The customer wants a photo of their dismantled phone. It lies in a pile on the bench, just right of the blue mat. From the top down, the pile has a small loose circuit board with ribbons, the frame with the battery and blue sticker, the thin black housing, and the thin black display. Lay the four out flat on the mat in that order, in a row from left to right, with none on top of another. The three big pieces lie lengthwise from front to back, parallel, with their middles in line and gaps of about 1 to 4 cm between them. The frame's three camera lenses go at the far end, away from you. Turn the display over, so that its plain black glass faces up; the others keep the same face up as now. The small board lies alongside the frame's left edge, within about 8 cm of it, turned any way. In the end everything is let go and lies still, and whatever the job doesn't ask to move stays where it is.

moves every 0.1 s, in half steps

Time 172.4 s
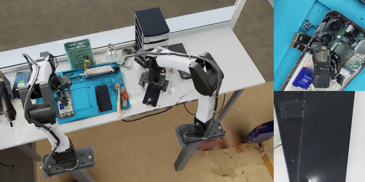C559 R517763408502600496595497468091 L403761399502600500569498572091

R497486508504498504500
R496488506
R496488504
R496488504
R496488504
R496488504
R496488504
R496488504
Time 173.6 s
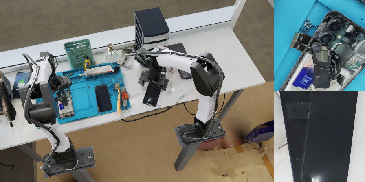C559 R516762409501600497595498468091 L403761399502600500569498572091

R502516502 L492516499500496500460
R504532504500498500500 L484532497500494500460
R506552500 L484550497500494500472
R515568491493496492500 L486560497500494500489
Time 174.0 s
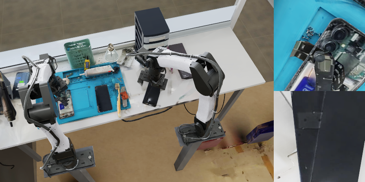C559 R515763411497600501595503469091 L401764399502600502568497573046

R515568487493498490500 L492558497496496498495
R517568487491498491500 L494554494494498498500
R519562483489500489500 L495544492492498497500
R521558479485500485500 L497538490490498497500
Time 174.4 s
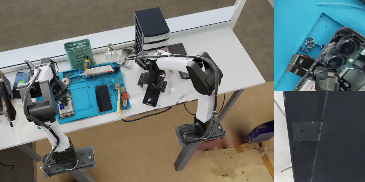C559 R515770411498600501595502470091 L401771399502600502568498574042

R523554478485500485500 L502534494490500497500
R521552479485500485500 L508534495490502497500
R519542481489500489500 L506526498494502496500
R517536481489500491500 L504520498
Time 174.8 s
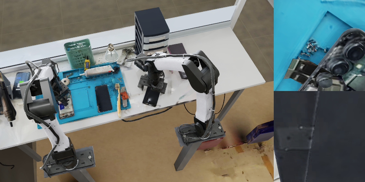C559 R516773410501600498595498470091 L401773398503600498568499574042

R517530483491500491500 L502516500
R517530483491500491500 L504516498
R515530483491500491500 L504516500
R515530483491500491500 L504516500
R515530483491500493500 L502514500
R515528483491500493500 L502516500
R515528483491500493500 L502516500
R515528483491500493500 L502516500
R515528483491500493500 L504516500
R515528483491500493500 L504514500
R513524487493500492500 L504512498
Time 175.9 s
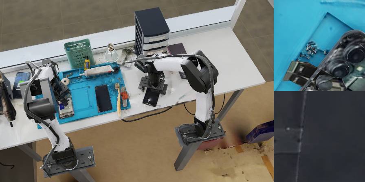C559 R517775409503600496595496470091 L401774398503600498568499574042

R507514491496500496500 L502512498
R506512494 L502512498
R506512494 L504512498
R506512494 L504512500
R506512494 L504510500
R506512494 L502510500
R506512494 L502510500
R506512494 L502510500
R506512494 L504510500
R506512494 L504510500
R506512494 L504510500
R506512494 L502510500
R506512494 L502514498496502498500
R506512494 L504518496494502498500
R506512494 L504520496494502498500
R506512494 L504524494492502497500
R506512494 L504524494492502497500
R506512494 L504522496492502497500
R506512494 L504522496492502497500
R506512494 L504522494492500499500
R506512494 L504522494494500498500
R506512494 L504524494494502498500
R506512494 L504524494494502498500
R506512494 L504524494492502499500
R506512494498500498495 L504522494492502497495
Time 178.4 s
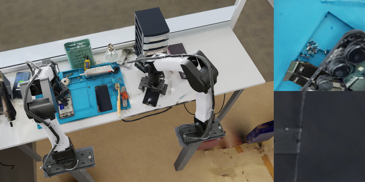C559 R517775409503600496595496470091 L401774398503600498568499574040

R506512494498500502495 L504524494494502498495
R507512491498500500493 L502522494492502499493
R509512491496500498493 L499522492492502501493
R509512491496500496493 L499522490492502501493
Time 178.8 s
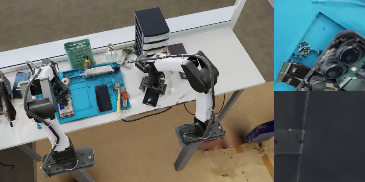C559 R517776409502600496595497470081 L402774399505600499567497574031

R507512491496500498493 L497522488490502503493
R507512491496500498493 L495522486490502503493
R507512491496500498493 L495522484490502503493
R507512491496500498493 L493522484488502505493
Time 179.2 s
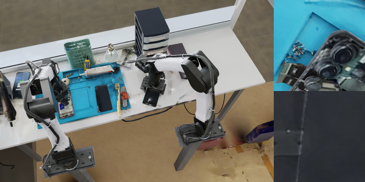C559 R517776410502600496595497470073 L403774400506600500568496574022

R505512490496500498493 L493522482488502505493
R505510490496500498495 L493522482488500505493
R505512490496500498495 L491522483488500505495
R505512492496500498506 L493522482488502505506
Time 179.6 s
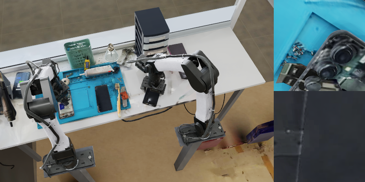C559 R517776410502600496595497470073 L403774400506600500568496574021

R505512490 L493522482488502505500
R505510490 L493522482488502505500
R505512490 L493522482488502505500
R505512490 L493522482488502505500
R505512490 L493522482488500505500
R505512490 L493522482488500505500
R505512490 L491522483488502505500
R505512490 L493522482488502505500
R505512490 L493522482488502505500
R505512490 L494490494500500504490
R505512490 L497460508512500503490
R505512490 L496446506518500505490
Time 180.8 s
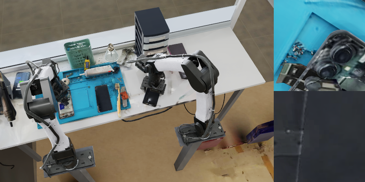C559 R517776410502600496595497470073 L403773400506600501568495574021

R505512490 L498436506522500506490
R505512490 L484452501506510504490
R505512490 L470474498490520501490
R505512490 L455484491492546505490
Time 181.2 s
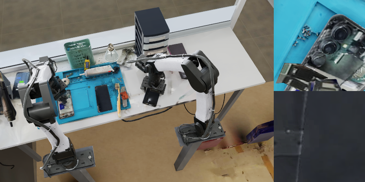C559 R517776410502600496595497470073 L402767398506600502570495572021

R505512490 L443486488505568508490
R505512492 L439488480507586512490
R505510490 L440490472505596512490
R505510490 L442490474507598512490
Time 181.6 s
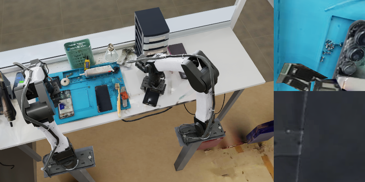C559 R517776410502600496595497470073 L393768395504600500591496540021

R505512492 L444488476507594512490
R505512490 L454504477503584508490
R505512490 L462522478498574504490
R505512490 L473528486498554502490
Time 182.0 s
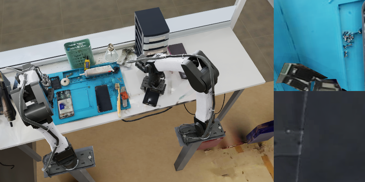C559 R517776410502600496595497470073 L386770392502600500600498504021

R505512490 L481534491498538502490
R505512492 L491530493496522500490
R505512490 L495522490494512498490
R505512490 L502514494494510498490
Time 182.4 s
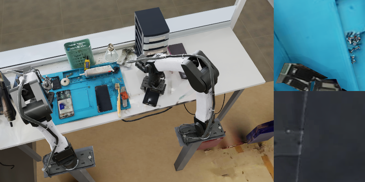C559 R517776410502600496595497470073 L385775391502600498600498493021

R505512490 L506514498496508498490
R505512490 L506508500498508498490
R505512490 L504508498498506498490
R505512490 L502508498498506498490
R505512490 L502508498498506498490
R505512490 L502508498
R505512490 L502508498
R505512490 L502508498
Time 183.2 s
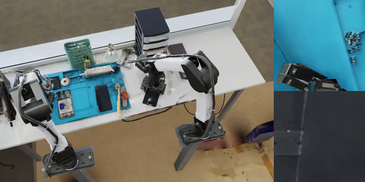C559 R517776410502600496595497470073 L385775390502600497600498492021

R505512490 L502508498
R505512490 L500502500498502500522
R505512490 L500494500500500500522
R505512490 L498476504506500504514
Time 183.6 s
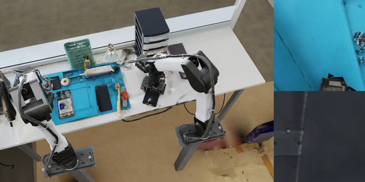C559 R517776410502600496595497470073 L383775391499600497600500491041

R505512490 L505460510514500501500
R505512490 L505446510518500503500
R505512490 L505436508522500506500
R505512492 L513428509510498499500
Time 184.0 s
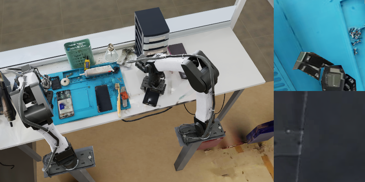C559 R517776410502600496595497470073 L384769391497600502600503491042

R505512490 L521424513495498492500
R505510490 L561412538504492494500
R505512490 L596408562516486499500
R505512490 L636428557516478497500
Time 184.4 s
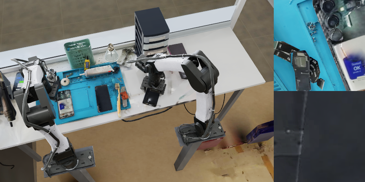C559 R517776410502600496595497470073 L395760393500600497600500490042

R505512490 L646436556518470497500
R505512490 L650458554512466495500
R505512490 L651474546504462494500
R505512492 L651476546502460494500
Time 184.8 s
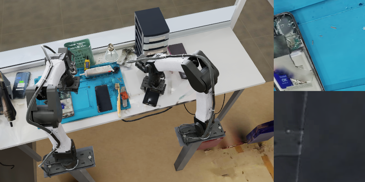C559 R517776410502600496595497470073 L417756400500600500600500496042

R505512490 L651478544502460494500
R505512490 L643476542506460494500
R505512490 L635474543506462494500
R505510490 L604506527502466496500
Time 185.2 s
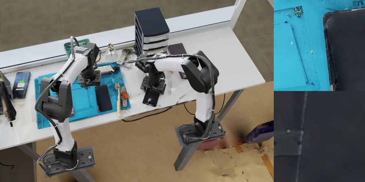C559 R517776410502600496595497470073 L444755406501600500600499510042

R505512490 L577536515500472498500
R505512492 L543544507498478498500
R505512490 L522538502500484498500
R505512490 L508524495498490498500
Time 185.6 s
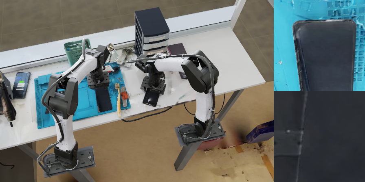C559 R517776410502600496595497470073 L451761408501600500598499518042

R505512490 L506510494498494498500
R505510490 L508502497
R505512490 L508500497
R505512492 L508500497
R505512490 L508500497
R505512490 L508500497
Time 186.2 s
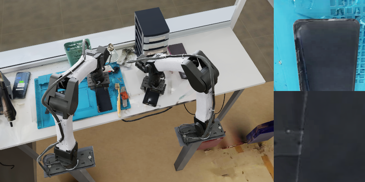C559 R517776410502600496595497470073 L451762407501600499598499519042

R505512490 L508500497
R505512490 L506500498
R505512492 L506500500
R505512492 L504500500
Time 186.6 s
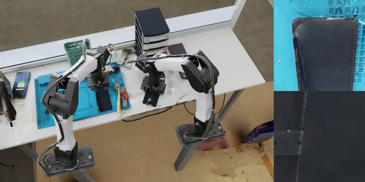C559 R517776410502600496595497470073 L451762407502600499598499520042

R505512490
R505512490
R505512490
R505512490
R505512490
R505512490
R505512490
R505512492
R505510492 L502502498504500498540
R505510490 L502504494510500497540
R505512492 L499536484502500500528
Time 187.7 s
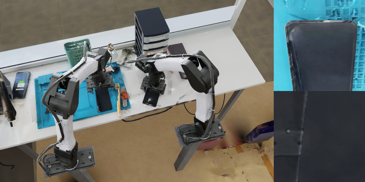C559 R517776410502600496595497470073 L452766407502600500598498520084

R505512490 L499554480498500502511
R505512490 L497546488498500502505
R505512490 L497538490
R505510492 L495530492494500502500
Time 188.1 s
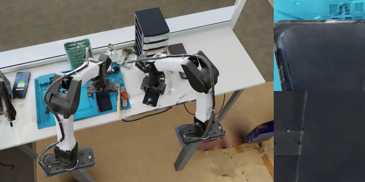C559 R517776410502600496595497470073 L452773405502600499598498520091

R505512490 L495526492494500502500
R505512492 L495522490492500503500
R505510492 L493520490492500503500
R505510490 L493520490494500502500
R505512490 L493520490494500502500
R505512490 L493520490492500503500
R505512490 L495520490492500503500
R505510490 L493520490494500502500
R505510492 L493520490494500502500
R505512490 L493520490492500503500
R505512490 L493520490492500503500
R505512490 L493520490494500502495
